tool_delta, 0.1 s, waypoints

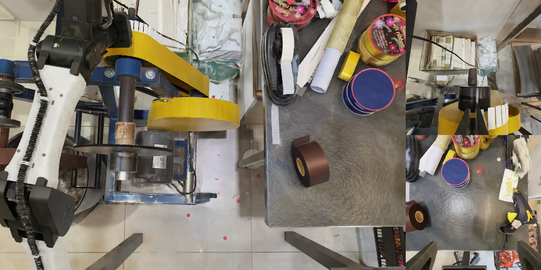R 454 577 44, 1 88 48, 100 -2 2, 94. L -176 749 354, 16 78 60, 98 -17 -4, 7. Camera 831, 1 99 14, 100 -1 0

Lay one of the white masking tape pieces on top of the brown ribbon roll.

L493567434495507507497
